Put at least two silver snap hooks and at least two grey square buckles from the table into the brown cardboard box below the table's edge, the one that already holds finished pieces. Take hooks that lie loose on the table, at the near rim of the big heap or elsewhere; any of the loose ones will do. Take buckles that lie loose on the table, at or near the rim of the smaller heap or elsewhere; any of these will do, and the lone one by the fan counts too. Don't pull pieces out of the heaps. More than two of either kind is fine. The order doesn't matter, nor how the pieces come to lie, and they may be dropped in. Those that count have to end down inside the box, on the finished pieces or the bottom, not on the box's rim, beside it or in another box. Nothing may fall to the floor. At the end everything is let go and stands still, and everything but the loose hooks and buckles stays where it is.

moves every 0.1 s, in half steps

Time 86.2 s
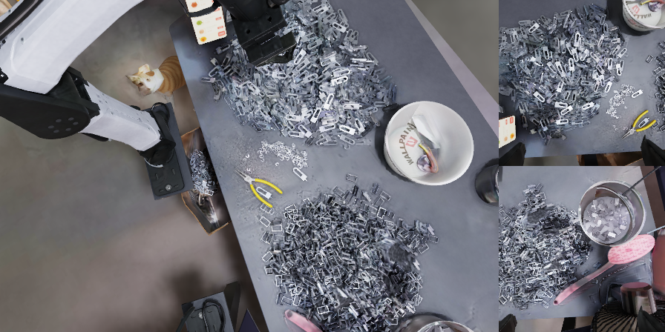C579 R557610197542590514528501404092 L516609327545589512527499404092

L508520484501512504460
L519540466503524511460
L535574435507546520460
L548596415510560525477
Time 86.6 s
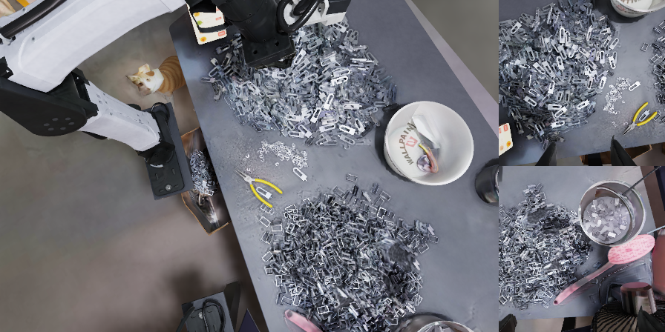C579 R557610197542590514528501404092 L520617320540591506512502401036

L553614406511568532488
L553620406512570534500
L550618407513572532500
L548618407513572532500
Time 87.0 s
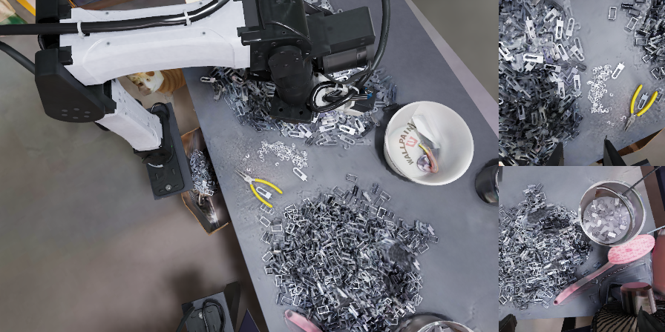C579 R557610197542590514528501404092 L530637303523597498472504404030

L544622414513574532500
L541630420513574532500
L526626445511568530500
L513618464510564525500
